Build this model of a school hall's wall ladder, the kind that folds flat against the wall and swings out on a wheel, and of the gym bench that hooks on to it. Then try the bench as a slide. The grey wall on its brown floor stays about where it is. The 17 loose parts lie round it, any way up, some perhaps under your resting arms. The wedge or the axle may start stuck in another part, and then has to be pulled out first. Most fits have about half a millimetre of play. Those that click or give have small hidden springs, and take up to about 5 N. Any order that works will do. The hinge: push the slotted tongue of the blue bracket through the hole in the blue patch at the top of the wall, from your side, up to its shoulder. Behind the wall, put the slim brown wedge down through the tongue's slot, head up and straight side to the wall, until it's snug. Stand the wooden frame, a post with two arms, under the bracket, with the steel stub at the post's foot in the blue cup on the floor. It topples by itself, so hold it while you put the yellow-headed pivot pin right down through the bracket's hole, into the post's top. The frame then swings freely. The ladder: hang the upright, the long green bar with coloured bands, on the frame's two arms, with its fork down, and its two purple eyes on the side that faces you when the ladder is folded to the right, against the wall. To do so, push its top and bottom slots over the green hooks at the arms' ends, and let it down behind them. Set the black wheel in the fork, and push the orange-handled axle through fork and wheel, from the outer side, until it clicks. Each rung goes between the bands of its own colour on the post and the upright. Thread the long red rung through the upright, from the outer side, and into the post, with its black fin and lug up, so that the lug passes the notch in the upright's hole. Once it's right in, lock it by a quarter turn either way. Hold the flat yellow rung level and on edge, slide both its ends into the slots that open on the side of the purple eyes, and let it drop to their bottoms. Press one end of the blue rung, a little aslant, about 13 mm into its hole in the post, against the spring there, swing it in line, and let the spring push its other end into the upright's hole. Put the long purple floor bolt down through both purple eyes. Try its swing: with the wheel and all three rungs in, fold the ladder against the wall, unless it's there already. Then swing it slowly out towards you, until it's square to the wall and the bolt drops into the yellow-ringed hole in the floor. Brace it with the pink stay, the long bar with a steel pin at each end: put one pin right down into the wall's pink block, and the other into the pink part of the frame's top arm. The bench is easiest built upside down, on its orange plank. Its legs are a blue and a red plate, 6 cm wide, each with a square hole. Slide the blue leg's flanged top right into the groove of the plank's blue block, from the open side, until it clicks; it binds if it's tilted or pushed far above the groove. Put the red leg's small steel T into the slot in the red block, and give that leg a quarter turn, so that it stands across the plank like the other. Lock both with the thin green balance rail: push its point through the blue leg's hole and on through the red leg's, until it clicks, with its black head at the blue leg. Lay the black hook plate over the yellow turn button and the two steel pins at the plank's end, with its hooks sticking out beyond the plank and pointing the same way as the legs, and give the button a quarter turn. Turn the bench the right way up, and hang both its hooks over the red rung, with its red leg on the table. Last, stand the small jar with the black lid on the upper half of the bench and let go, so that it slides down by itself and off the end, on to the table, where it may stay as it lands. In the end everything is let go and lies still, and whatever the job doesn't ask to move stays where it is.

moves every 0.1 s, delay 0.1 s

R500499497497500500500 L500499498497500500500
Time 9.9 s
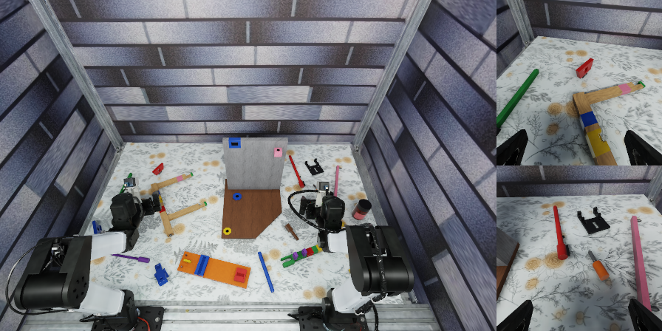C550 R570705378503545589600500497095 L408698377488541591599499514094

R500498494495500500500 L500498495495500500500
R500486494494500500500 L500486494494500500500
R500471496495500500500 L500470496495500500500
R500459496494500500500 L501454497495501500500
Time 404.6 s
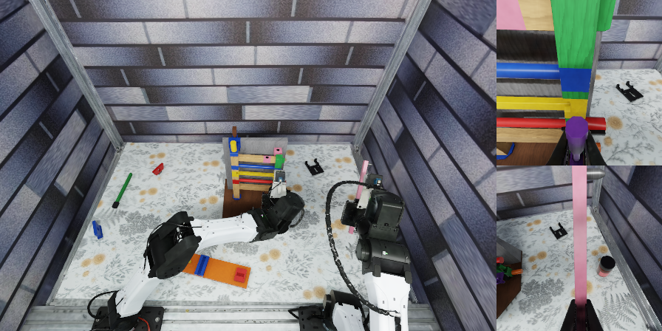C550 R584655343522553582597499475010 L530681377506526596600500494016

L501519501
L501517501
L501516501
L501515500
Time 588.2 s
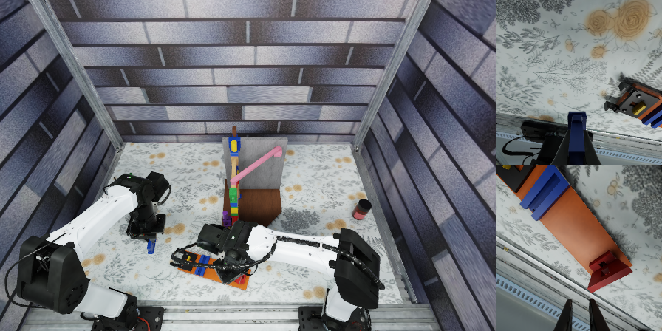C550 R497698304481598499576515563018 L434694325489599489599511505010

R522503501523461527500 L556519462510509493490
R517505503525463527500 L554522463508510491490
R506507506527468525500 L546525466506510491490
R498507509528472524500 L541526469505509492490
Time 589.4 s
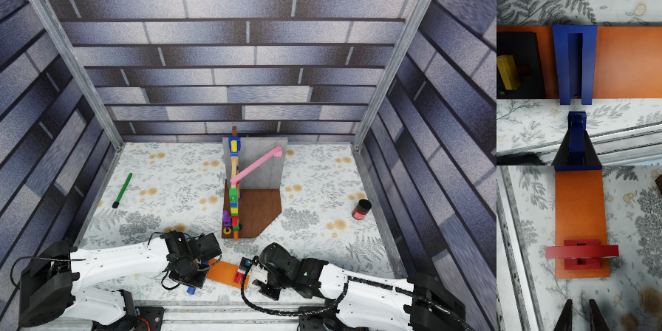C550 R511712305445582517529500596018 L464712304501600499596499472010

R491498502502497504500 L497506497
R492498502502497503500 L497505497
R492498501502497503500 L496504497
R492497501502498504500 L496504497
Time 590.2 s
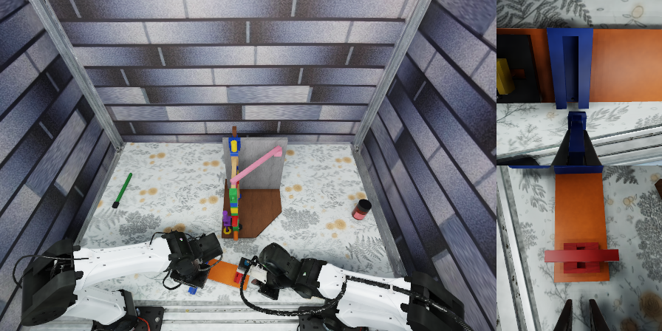C550 R510713305445582517528499596018 L464713304501600499596499472010

R493496501502498504500 L495504496
R493496501502498504500 L496503497
R493496501502498504500 L496503498
R493496501502498504500 L497502498
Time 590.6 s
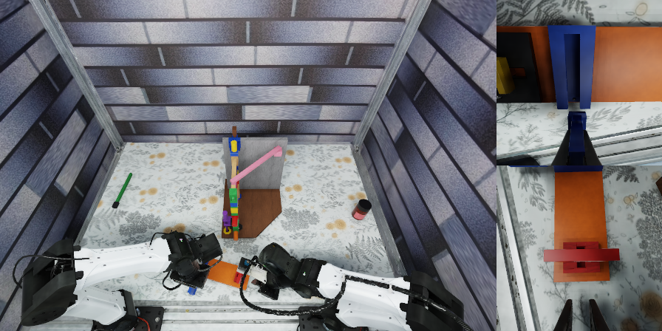C550 R510713305445582516528500596018 L464713304501600499596499472010

R493495502502498504500 L497502498
R493495502502498504500 L497502498
R493496501501498503500 L496502498
R494496500501498503500 L496502498
R494497500501498503500 L497502498
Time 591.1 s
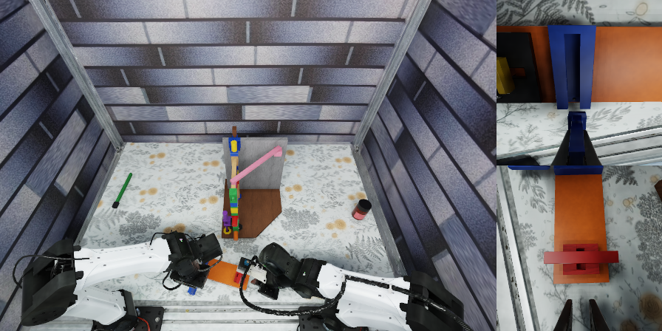C550 R510713305445582517528499596018 L463714303500600499596499472010

R494497500501498503500 L497502498
R495497501501498503500 L497502499
R495497500501498503500 L497502499
R495497500501498502500 L498501499
R495497500 L498501498
R495497500 L498501498
R496497501 L497501499
R496497501 L497501499
R496497501 L497501499
R496497500 L498501498
R498499500500499501540 L498501498
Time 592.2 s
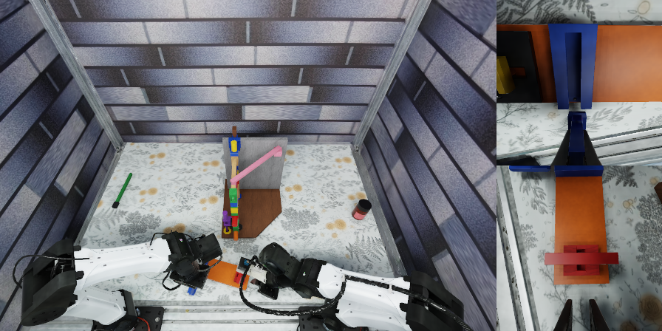C550 R510712305444581517528499596018 L463714303500600499596499472010

R500501501500500500540 L498501499
R500501500500500500540 L498501499
R500501500500500500529 L498501499
R500501500500500500520 L498501499
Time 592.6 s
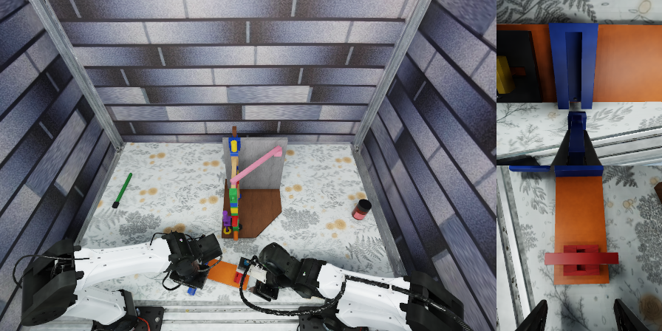C550 R510712305444581517528499596080 L463714303500600499596499472010

R500501500500500500506 L498501499
R493500503501499502500
R486500505503498505500
R486500505503498505500
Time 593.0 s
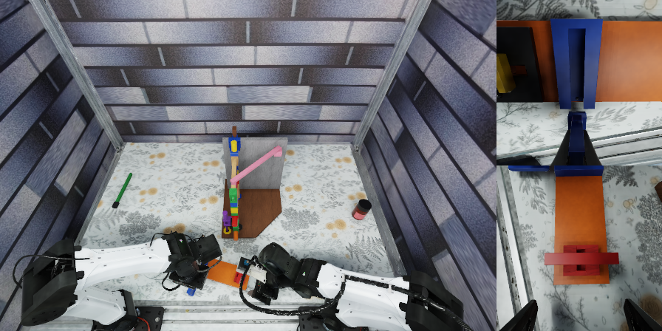C550 R509713306444581517528499596086 L463714303499600498596500472010

R485501506503498505500
R485502506502499505500
R486503506502499504500
R489504504502498503500
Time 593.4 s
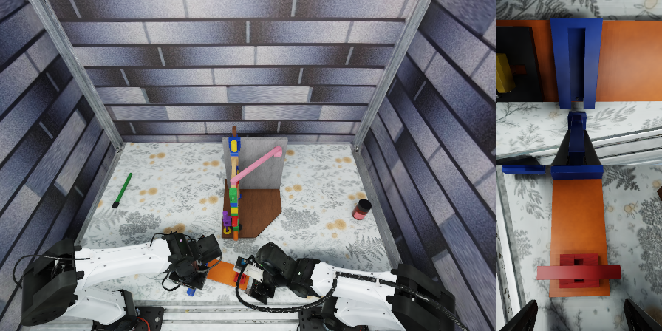C550 R507716307444581517528499596086 L463714303499600498596500472010

R490503503501498503500
R491504502501499503500
R492503501
R493502501501499502500
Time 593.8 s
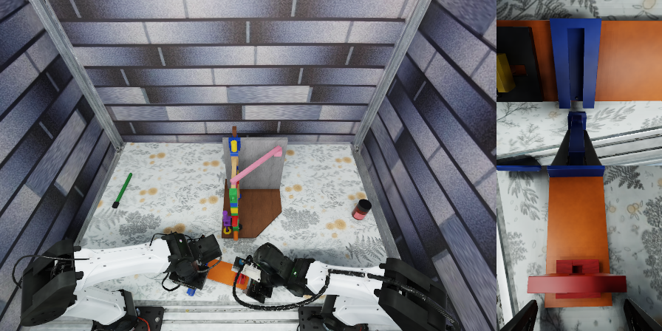C550 R506718307444581517528499596086 L463714303500600499596500472010

R493500501
R493500501
R494500501
R494500501501499502500
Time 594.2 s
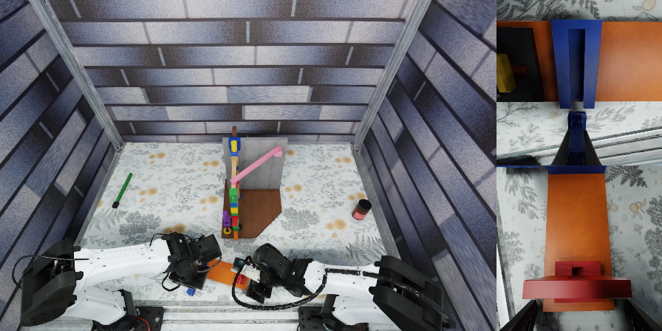C550 R505718308443581517527499596086 L463714303500600499596500472010

R495500500
R496500500
R496499500
R496499500
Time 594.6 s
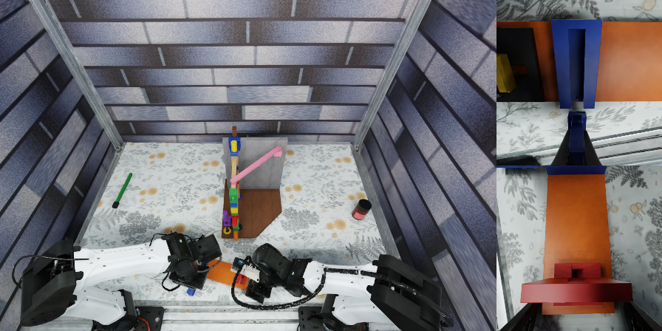C550 R505719308443581517527499596086 L463714303500600499596500472010

R496499500
R496499500
R496499500
R497499500
R498499500
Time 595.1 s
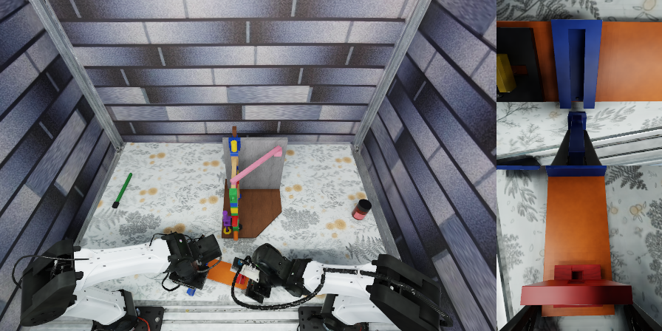C550 R504719308443580517527498596086 L463714303500600499596500472010

R498500499
hold
hold
hold
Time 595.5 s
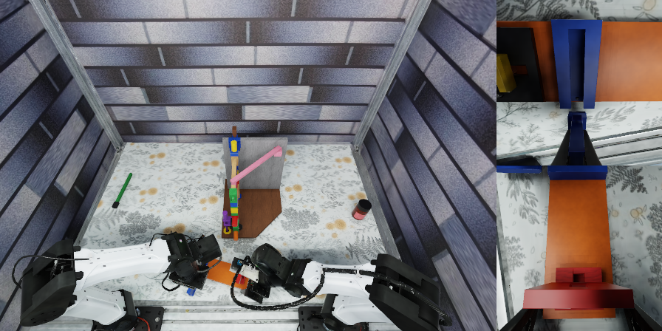C550 R504718308442580517527498596086 L463714303500600499596500472010

hold
R501500500499500499460
R501500500499500499460
R501500500499500499460
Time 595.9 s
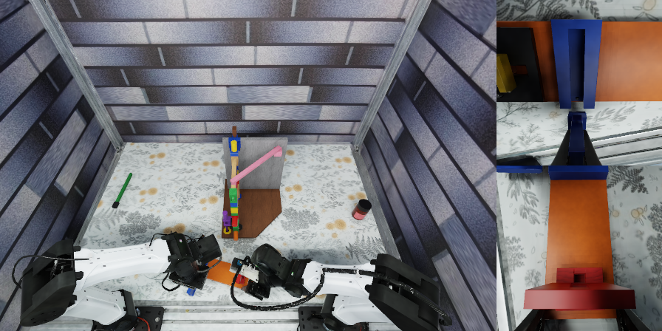C550 R504718308442580517527498596066 L463714303500600499596500472010

R501500500500500499460
R501500500500500499460
R501500500500500499460
hold
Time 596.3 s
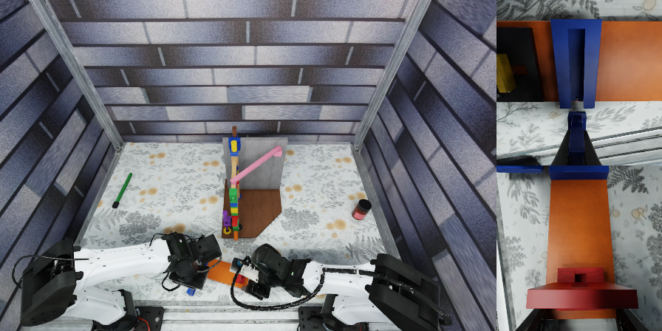C550 R504719308442580517527499596066 L463714303500600499596500472010

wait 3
R505505498498500497490 L500500501
R509509496497500495490 L501500501
R512511495497500494490 L501500502
R514513494496500493490 L501500502
R516515493496500492490 L501500503500499500490
R518517492495500491490 L502500503
R520519490495500490490 L502500504
R522521490495500489490 L503501504
R522521489494500488490 L503501504
R522521490494500488490 L503501505
R521520490495500489490 L503501506
R521520490495500489490 L503501505
R521520491495500489490 L503500505
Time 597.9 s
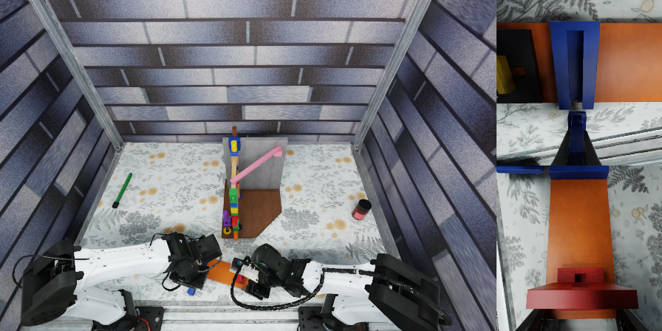C550 R504719308442580517527499596066 L463714303500600499596500472010

R521520491495500489490 L503500505
R521520491495500489490 L503500505
R521520490495500489490 L503500505
R521520491495500489490 L503500505
R521520491495500489490 L503500505
R521520491495500489490 L503499504
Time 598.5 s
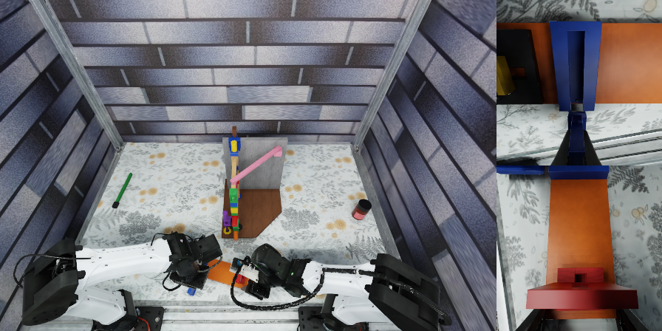C550 R504719308442580517527499596066 L463715304499600498596500472010

R521520491495500489490 L503498503
R521520491495500489490 L502498502
R521520491495500489490 L501499501
R521520490495500489490 L501499501
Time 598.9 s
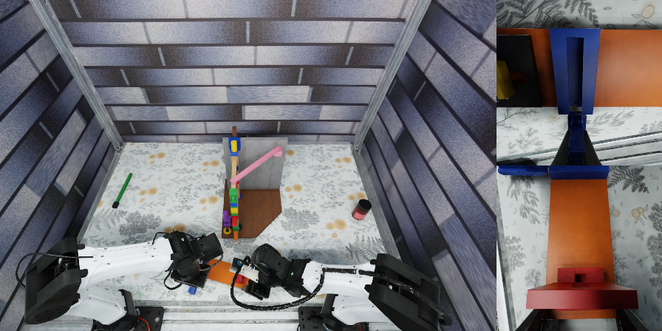C550 R504719308442580517527499596066 L464714304500600499596500472010

R521520490495500489490 L501499501
R521520491495500489490 L501499501
R521520491495500489490 L501499501
R521520491495500489490
R521520491495500489490
R521520491495500489490
R521520491495500489490
R521520490495500489490 L500500501501499500490
R521520490495500489490 L499501501
R521520491495500489490 L499501502
R521520491495500489490 L499502502
R521520491495500489490 L498502501
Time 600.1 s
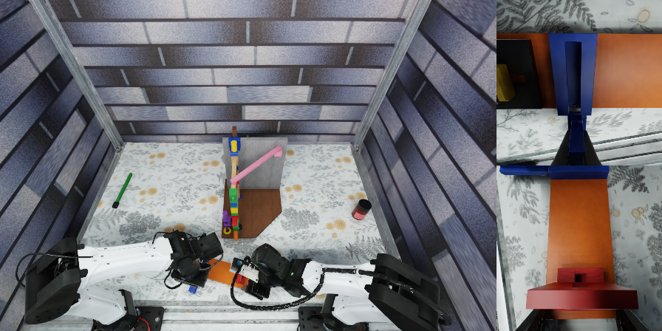C550 R504719308442580517527499596066 L464714305500600499596500473010

R521520491495500489490 L498502500
R521520491495500489490 L498502500
R521520490495500489490 L498502500
R521520490495500489490 L498502500
R521520491495500489490 L498501500
R521520491495500489490 L498501500
R521520491495500489490 L499501500
R521520491495500489490 L498502500
R521520491495500489490 L499501500
R521520491495500489490 L498502499
R521520490495500489490 L498501500
R521520490495500489490 L498501500
R521520491495500489490 L498501500
R521520491495501490490 L498501500
R521520491495500489490 L499502499
R521520491495500489490 L499501499
R521520491495500489490 L498501500
R521520491495500489490 L498502499
R521520491495500490490 L499502499
R521520490495500489490 L498502499
R521520490495500489490 L499501500
R521520490495500489490 L499501500
R521520491495500490490 L499501499
R521520491495500490490 L498501499
R521520490495500489490 L498502500
R521520490495500489490 L498502500501499500490
R521520490495500489490 L498502500
R521520491495500490490 L498502501
R521520491495500490490 L498503501
R521520491495500490490 L498503501
R521520490495500489490 L498503501
R521520489495500489490 L498502500
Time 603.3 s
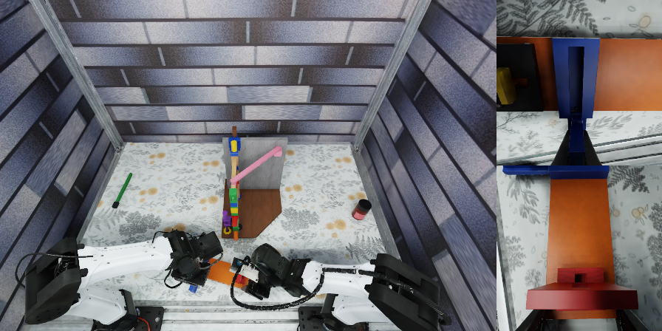C550 R504719308442580517527499596066 L464714306500600500596500473010

R521520490495500489490 L498502500
R521520491495500489490 L498502499
R521520491495500490490 L498502498
R521520491495500490490 L498502498
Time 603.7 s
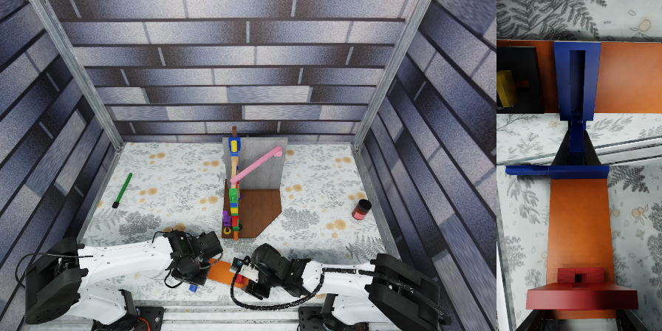C550 R504719308442580517527499596066 L464715306501600501596500474010

R521520490495500489490 L498502498
R521520489495500489490 L498501498
R521520490495500489490 L498501498
R521520491495500490490 L498501498
R521520491495500490490 L498501497
R521520491495500490490 L498501497
R521520490495500489490 L498501498
R521520489495500489490 L498501498
R520519490495500490490 L498501498
R521519491495500490490 L498501498
R521520491495500490490 L498501498
R521520490495500490490 L498501498
R520519489495500490490 L498501498
R520519489495500490490 L498501498
R520520490495500490490 L498501498
R521519490495500490490 L498501498
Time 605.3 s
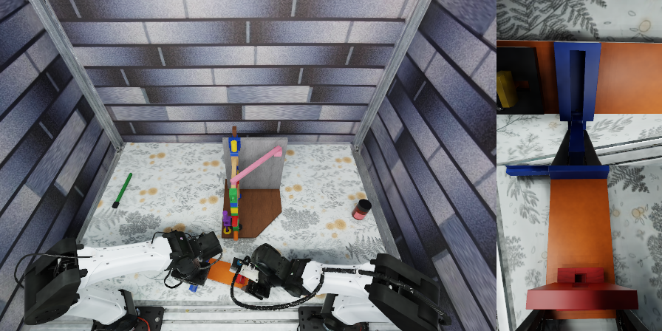C550 R504719308442580517527499596066 L464715306501600501596499474010

R521520490495500490490 L499501498
R521520490495500490490 L499501498
R521520490495500490490 L499501498
R520520489495499490490 L501500501
R520520487494499490490 L503498505500501500490
R520520486494498490490 L505498508501500500490
R520520485494498490490 L506497510502500499490
R520520486494498490490 L507497512
R520520486494498490490 L508497514503500499490
R520520485494498490490 L508497515503500499490
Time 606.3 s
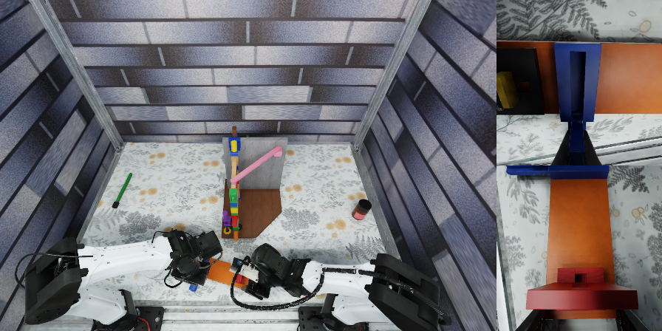C550 R504719308442580517527499596066 L464715306501600500596500473010

R520520485494498490490 L509497517503500499490
R520520486494498490490 L509498518504500498490
R520520486494498490490 L509498519504500498490
R520520487494498490490 L509498520504500498490
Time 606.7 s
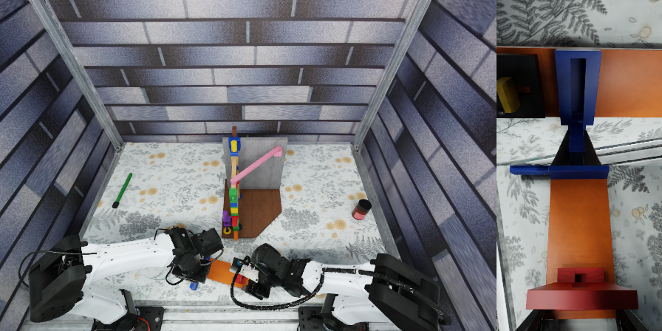C550 R504719308442580517527499596066 L464715308501600499596499474010

R520520487494498490490 L509498520504500499490
R520520487494498490490 L509498521504500499490
R520520487494498490490 L509498520504501499490
R520520487494498490490 L509498521504501499490
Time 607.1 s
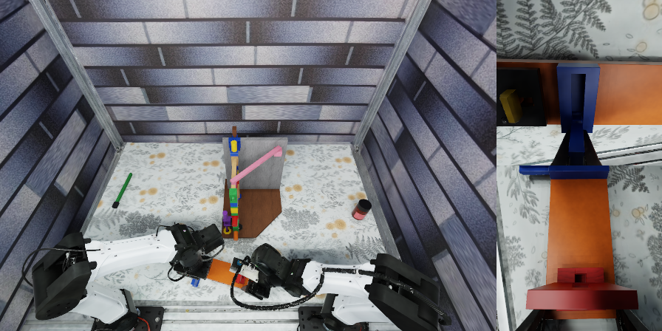C550 R504719308442580517527499596066 L465715310501600499597499474010

R520520486494498490490 L509498521504501499490
R520520487494498490490 L509498521504501499490
R520520487494498490490 L509498521504501499490
R520520487494498490490 L508498519504501499490
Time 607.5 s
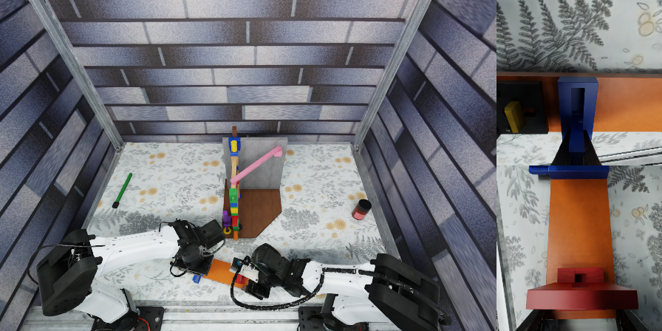C550 R504719308442580517527499596066 L466715313500600499597499474010

R520520487494498490490 L508498519504500499490
R520520487494498490490 L508498519504500499490
R520520486494498490490 L508498519504500499490
R520520486494498490490 L508498519505501499490
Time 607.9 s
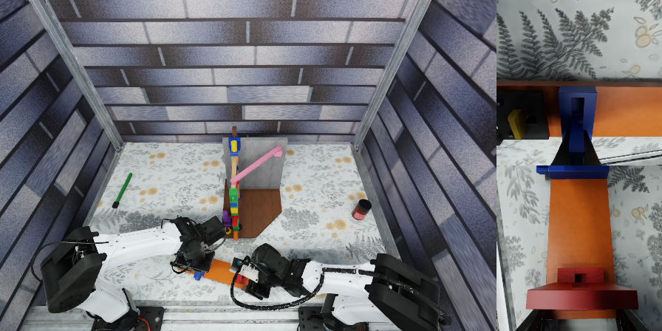C550 R504719308442580517527499596066 L466715315500600499597499474010

R520520487494498490490 L508498518505501499490
R520520487494498490490 L508498519505501499490
R520520487494498490490 L508498518505500499490
R520520486494498490490 L508498516505500499490
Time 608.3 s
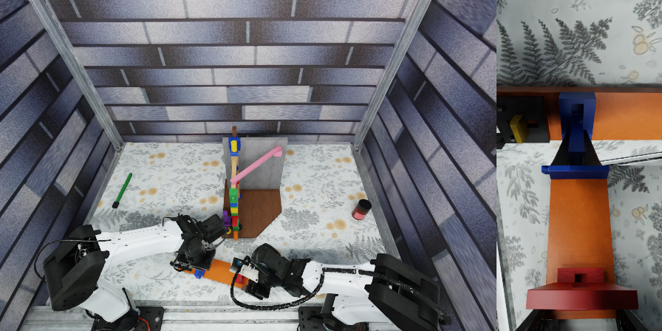C550 R504719308442580517527499596066 L466715316500600499596500474010

R520520487494498490490 L507498515505500499490
R520520487494498490490 L507498514504500498490
R520520487494498490490 L507498514504500498490
R520520487494498490490 L507498514505500499490
R520520487494498490490 L507498514505500499490
R520520486494498490490 L507498514505500499490
R520520486494498490490 L507498515505500499490
R520520487494498490490 L507498514505500499490
R520520487494498490490 L506498513504500498490
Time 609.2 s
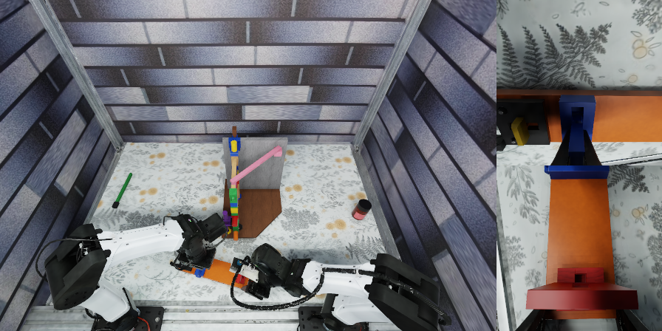C550 R504719308442580517527499596066 L467715317500600499597500474010

R520520487494498490490 L506498511504501498490
R520520487494498490490 L506498511504500498490
R520520486494498490490 L506498510504500499490
R520520486494498490490 L505498510503500499490
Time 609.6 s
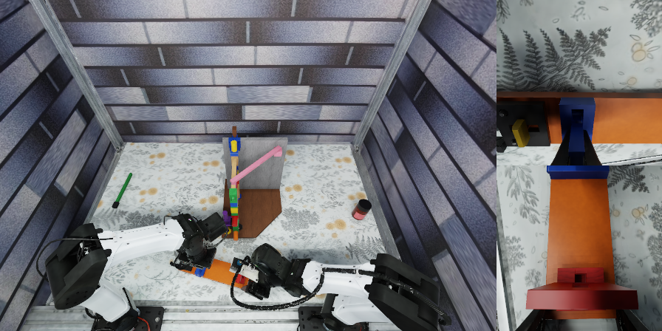C550 R504719308442580517527499596066 L467715318500600499597500474010

R520520487494498490490 L505498510503500499490
R520520487494498490490 L505498510504500499490
R520520487494498490490 L506498510504500498490
R520520487494498490490 L506498510504500498490
R520520487494498490490 L505498510504500499490
R520520486494498490490 L505498510503500499490
R520520487494498490490 L505498510503500499490
R520520487494498490490 L505498510504500499490
R520520487494498490490 L506498510504500499490
R520520486494498490490 L506498510504500498490
R520520486494498490490 L507498512504501498490
R520520485493497490490 L508497513504501498490
R520520483493496490490 L509497515505501498490
R519520482493496490490 L510496518505500498490
R519520481492495490490 L511496519506500497490
R519520480492495490490 L511496520507500496490
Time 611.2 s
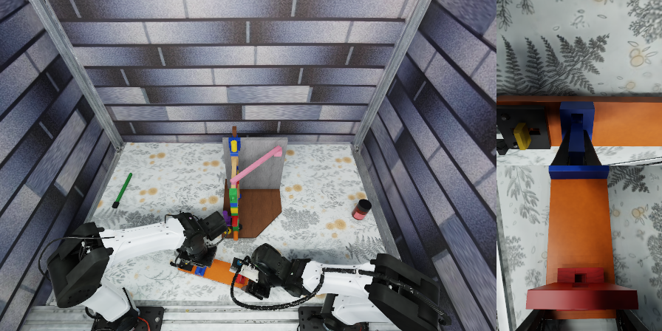C550 R504719308442580517527499596066 L467715319500600500597500474010

R519520479492494490490 L512495519507500496490
R519520477491493491490 L513495520508500496490
R519520478491493491490 L513495520508500496490
R519520478491493490490 L513495520508500496490
R519520478491493490490 L513495520508500496490
R519520478492493490490 L513495520508500496490
R519520480492495490490 L510496516506500496490
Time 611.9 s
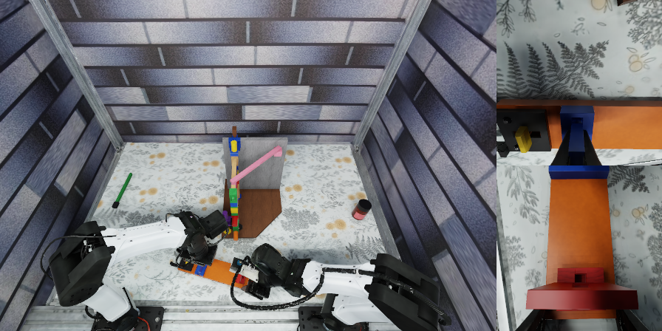C550 R504719308442580517527499596066 L467715320499600500596501474010

R519520482493496490490 L509496513505500497490
R520520484493497490490 L507497510504500497490
R520520485493497490490 L506498508503501498490
R520520486494498490490 L505498505502501498490
R520520488494499490490 L503499503501501499490
R521520489495499490490 L502499502
R521520489495499490490 L502499502
R521520489495499490490 L502499502
R520520488495499490490 L503499502
R520520488495499490490 L503499502
R521520489495499490490 L502499502
R521520489495499490490 L502499502
R521520489495499490490 L502499502
R520520488495499490490 L502499502
R520520488495499490490 L502499502
R521520489495499490490 L502499502
R521520489495499490490 L502499502
R521520489495499490490 L502499502
R520520488495499490490 L502499502
R521520488495499490490 L502499502
R521520489495499490490 L502499502
R521520489495499490490 L502499501
R521520489495499490490 L502499501
R520520489495499490490 L502499501
R520520488495499490490 L502499501
R520520488495499490490 L502499501
R521520489495499490490 L502499501
R521520489495499490490 L502499501
R521520489495499490490 L502499501
R521520488495499490490 L502499501
R520520488495499490490 L502499501
R521520489495499490490 L500499500499500500514
R521520489495499490490 L499499499498500500511
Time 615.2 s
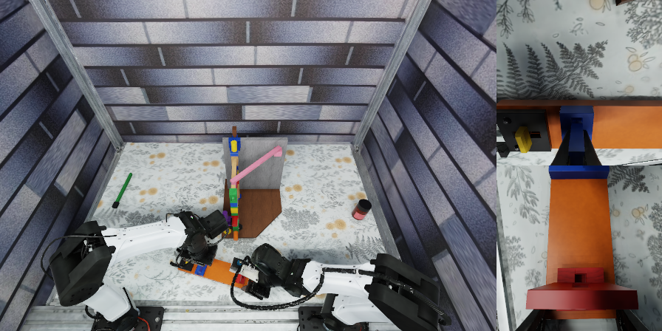C550 R504719308442580517527499596066 L467715320500600500596501473011

R521520489495499490490 L499499498498500500509
R520520488495499490490 L495500492495500502500
R520520488495499490490 L493500490495499503500
R521520489495499490490 L493500490495499503500
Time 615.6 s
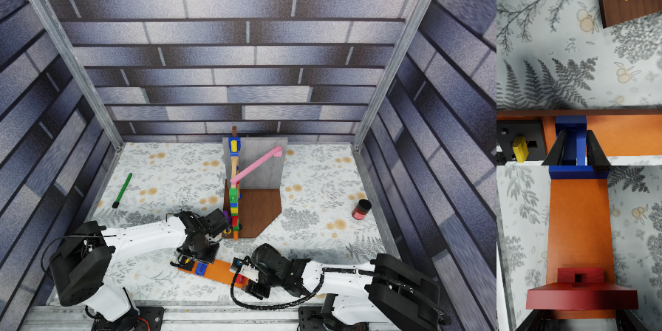C550 R504719308442580517527499596066 L470715323502600505596499472021

R521520489495499490490 L491493488493499504500
R521520489495499490490 L488486485492499505500
R520520489495499490490 L486475486492500505500
R520520488495499490490 L483467486492500505500
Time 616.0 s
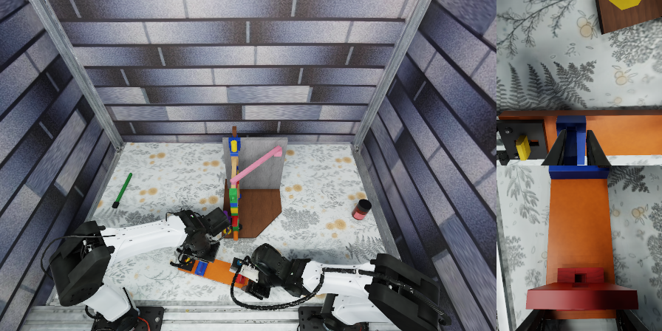C550 R504719308442580517527499596066 L470712323502600506596500472021

R520520488495499490490 L472466498492498505500
R521520489495499490490 L460470509492497505500
R521520489495499490490 L443482521491494506500
R521520489495499490490 L434491525490495506500
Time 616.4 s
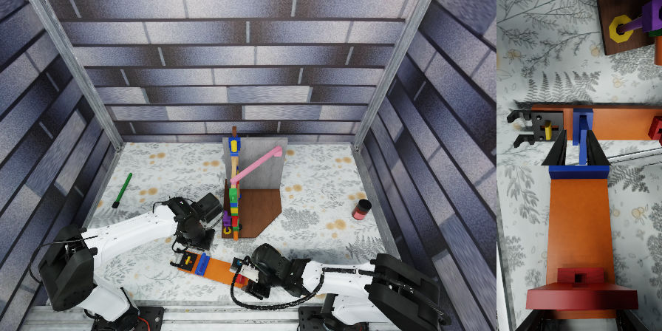C550 R504719308442580517527499596066 L463702333503600509598499478021

R520520489495499490490 L429499527490496505500
R520520488495499490490 L429503527491498503500
R520520488495499490490 L430507525491500501500
R521520489495499490490 L431511524491502499500
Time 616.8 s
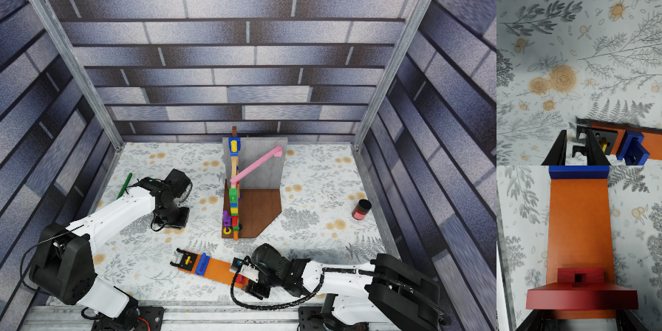C550 R504719308442580517527499596066 L439701348499600510600502491021

R521520489495499490490 L433510524494504497500
R521520489495499490490 L435509524496505494500
R521520489495499490490 L436507522499506493500
R520520488495499490490 L437506522501507492500
